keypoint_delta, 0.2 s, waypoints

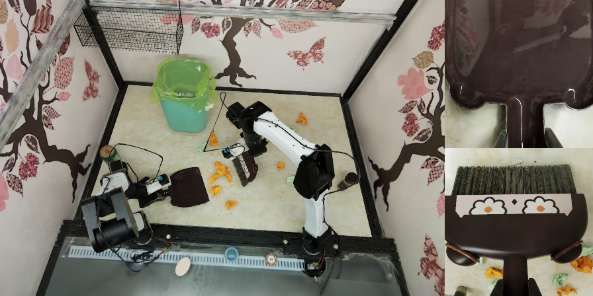R 141 837 473, 20 98 5, -32 1 95, 22. L -224 961 346, 57 80 18, 32 -2 -95, 29. Camera 983, 2 86 51, 100 -2 0

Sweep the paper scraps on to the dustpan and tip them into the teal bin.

R469505485490501529506499488 L500500500489501527508500472
